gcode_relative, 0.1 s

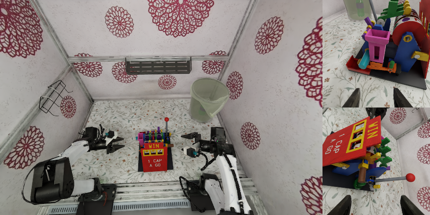R 188 -186 227, 37 83 -42, 71 3 70, 69. L 245 182 139, 23 -90 -36, -97 -25 1, 44. Camera -116 -46 884, 65 -3 -76, -4 -100 0

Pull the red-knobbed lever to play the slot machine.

M2
